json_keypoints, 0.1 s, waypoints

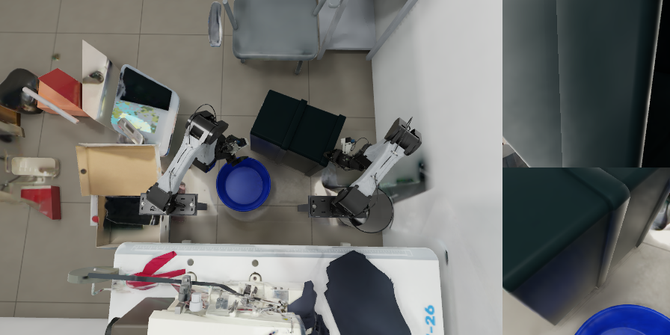R -263 -50 509, -29 74 -60, 93 37 1, 84. L -257 368 420, -37 -61 -70, 26 66 -71, 31. Camera 18 -6 1705, -16 0 -99, -2 100 0
{"right": {"points": [-227.6, -138.7, 581.4, -310.9, -69.2, 508.4, -214.5, -30.3, 509.5]}, "left": {"points": [-212.6, 441.5, 504.6, -250.0, 385.2, 402.1, -263.4, 351.5, 438.3]}}

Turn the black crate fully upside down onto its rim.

{"right": {"points": [-228.1, -138.0, 581.9, -312.1, -68.6, 509.2, -214.9, -29.4, 510.0]}, "left": {"points": [-222.0, 468.2, 509.9, -260.2, 421.2, 403.8, -268.8, 386.2, 432.4]}}
